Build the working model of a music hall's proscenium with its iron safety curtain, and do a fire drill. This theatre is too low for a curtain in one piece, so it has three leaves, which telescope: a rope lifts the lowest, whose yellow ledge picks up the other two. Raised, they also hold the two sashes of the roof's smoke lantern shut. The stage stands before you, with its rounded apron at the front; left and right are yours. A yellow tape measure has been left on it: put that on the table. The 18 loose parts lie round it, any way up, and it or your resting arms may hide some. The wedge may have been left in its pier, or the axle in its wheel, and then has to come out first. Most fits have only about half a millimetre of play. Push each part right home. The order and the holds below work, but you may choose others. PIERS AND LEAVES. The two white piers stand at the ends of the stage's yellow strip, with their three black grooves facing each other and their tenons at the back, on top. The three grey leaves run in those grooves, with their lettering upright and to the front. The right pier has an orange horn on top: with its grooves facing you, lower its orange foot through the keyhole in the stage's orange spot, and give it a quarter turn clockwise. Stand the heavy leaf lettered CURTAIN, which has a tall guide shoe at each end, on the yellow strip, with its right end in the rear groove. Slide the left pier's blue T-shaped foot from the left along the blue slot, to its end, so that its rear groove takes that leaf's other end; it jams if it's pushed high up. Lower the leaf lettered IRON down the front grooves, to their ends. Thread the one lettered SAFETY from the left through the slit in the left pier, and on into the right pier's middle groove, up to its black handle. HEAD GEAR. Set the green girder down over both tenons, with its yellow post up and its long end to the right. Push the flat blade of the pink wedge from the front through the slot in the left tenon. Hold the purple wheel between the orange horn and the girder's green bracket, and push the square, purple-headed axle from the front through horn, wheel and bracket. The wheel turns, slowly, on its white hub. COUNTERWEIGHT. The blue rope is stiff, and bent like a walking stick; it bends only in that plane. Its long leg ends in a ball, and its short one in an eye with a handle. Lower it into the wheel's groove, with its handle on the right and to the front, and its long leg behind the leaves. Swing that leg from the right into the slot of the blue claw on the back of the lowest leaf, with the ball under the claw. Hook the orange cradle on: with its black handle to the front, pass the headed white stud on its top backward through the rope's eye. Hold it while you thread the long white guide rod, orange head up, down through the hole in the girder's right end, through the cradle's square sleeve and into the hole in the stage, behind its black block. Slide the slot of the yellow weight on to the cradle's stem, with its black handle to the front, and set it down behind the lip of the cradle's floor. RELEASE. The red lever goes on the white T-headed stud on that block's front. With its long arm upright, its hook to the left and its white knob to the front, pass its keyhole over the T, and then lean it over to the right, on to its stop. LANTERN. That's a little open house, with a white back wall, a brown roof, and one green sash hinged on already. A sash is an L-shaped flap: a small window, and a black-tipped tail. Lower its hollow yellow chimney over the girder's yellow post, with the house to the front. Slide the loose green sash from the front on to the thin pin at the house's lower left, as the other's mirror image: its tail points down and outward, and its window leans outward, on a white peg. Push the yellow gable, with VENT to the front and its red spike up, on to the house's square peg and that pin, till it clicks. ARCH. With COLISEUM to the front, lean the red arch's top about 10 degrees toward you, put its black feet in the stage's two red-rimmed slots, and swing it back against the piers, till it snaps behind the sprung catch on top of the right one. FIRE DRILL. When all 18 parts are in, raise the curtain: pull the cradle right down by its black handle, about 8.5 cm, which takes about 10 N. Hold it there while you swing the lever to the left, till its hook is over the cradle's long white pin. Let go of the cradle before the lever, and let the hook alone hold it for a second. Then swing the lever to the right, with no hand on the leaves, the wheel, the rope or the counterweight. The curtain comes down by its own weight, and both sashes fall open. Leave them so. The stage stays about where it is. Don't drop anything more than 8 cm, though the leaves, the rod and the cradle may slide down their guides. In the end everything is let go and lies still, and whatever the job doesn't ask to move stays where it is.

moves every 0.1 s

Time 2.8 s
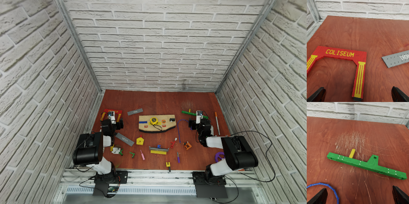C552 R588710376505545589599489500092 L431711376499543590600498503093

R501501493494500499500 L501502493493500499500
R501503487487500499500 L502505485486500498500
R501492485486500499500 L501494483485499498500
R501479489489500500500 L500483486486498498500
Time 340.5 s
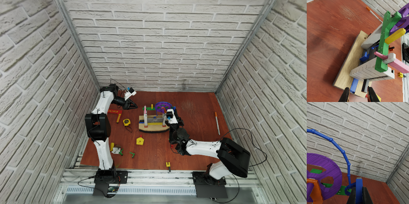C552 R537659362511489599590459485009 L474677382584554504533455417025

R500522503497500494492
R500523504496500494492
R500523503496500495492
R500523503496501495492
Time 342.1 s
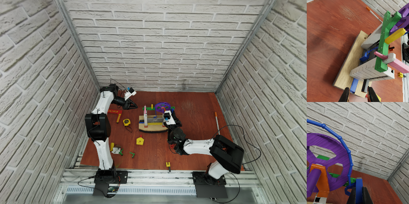C552 R536667364510493599588455488009 L474677382584554504533455417025

R502507500498501497492
R501503500
hold
hold
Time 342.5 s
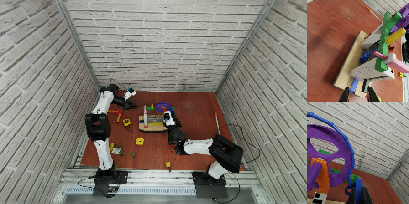C552 R536670365510494599587453488009 L474677382584554504533455417025

hold
R501498500
R501498500
R500498500
R500498500
R500497500
R500497500
R500494500
R500490500
R501486499500500498492
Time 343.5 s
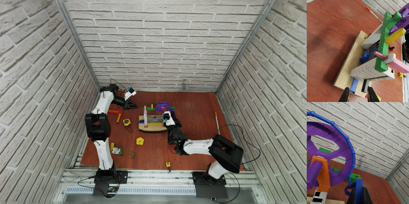C552 R536670365510495599587451489009 L474677382584554504533455417025

R503481499500500496492
R505478499500499493492
R507478499500499491492
R504484500500499492492
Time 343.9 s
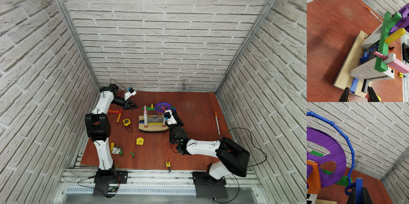C552 R538666364511495599583446488009 L474677382584554504533455417025

R500490500500498495492
R497495500500498497492
R497495500
R497493500
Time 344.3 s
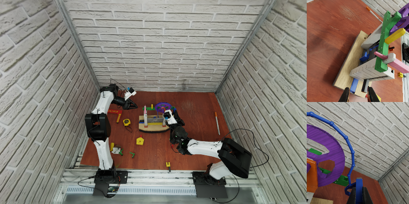C552 R539665364511496599580441489009 L474677382584554504533455417025

R497493500
R498492500
R498493500
R499495500
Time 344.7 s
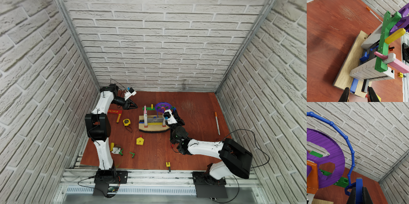C552 R539664364510495599581442489009 L474677382584554504533455417025

R499497500
hold
hold
R499500500500502498492
R499501499500503495492
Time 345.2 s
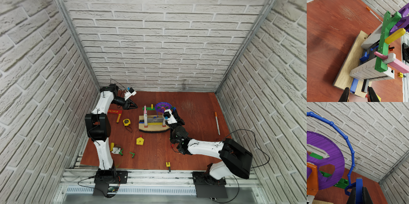C552 R538664364509495599581442489009 L474677382584554504533455417025

R498506499500503495492
R498513500499503495492
R498515501499502497492
R498517501499502497492
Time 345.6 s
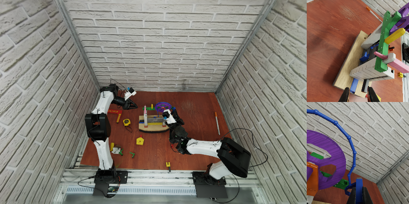C552 R538664364510494599578439488009 L474677382584554504533455417025

R499517500499502498492
R499519500498502498492
R500520500498502498492
R500521500498502498492
